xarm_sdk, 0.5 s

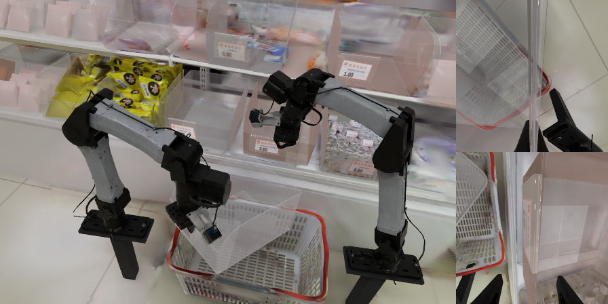R 248 -73 523, 35 10 -93, 94 -8 34, 60. L -60 148 421, -3 -3 -100, -71 70 0, 3. Camera -555 11 1118, 76 8 -64, 14 -99 4
right.set_servo_cartesian([247.8, -73.5, 523.2, 159.7, -6.7, 87.8])
right.set_gripper_position(538)
left.set_servo_cartesian([-60.4, 147.9, 421.1, -180.0, -2.3, -134.6])
left.set_gripper_position(27)

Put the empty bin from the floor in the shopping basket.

right.set_servo_cartesian([247.9, -73.4, 523.3, 159.7, -6.7, 87.8])
right.set_gripper_position(539)
left.set_servo_cartesian([17.2, 114.5, 390.0, -178.4, 2.1, -164.0])
left.set_gripper_position(0)
